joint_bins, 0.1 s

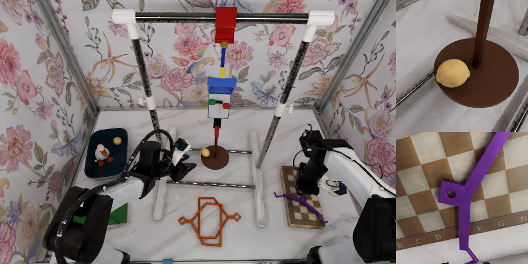R joints 1 85 63 -68 1 112, 244 -301 109, -1 0 -100, -93 36 0, 25. L joints -19 88 39 18 34 15, 347 88 136, 49 -76 -43, -82 -56 5, 45. Camera -129 59 887, 64 0 -77, -1 -100 0

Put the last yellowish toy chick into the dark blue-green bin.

128 128 128 128 128 128 70 127 130 130 127 127 127 123
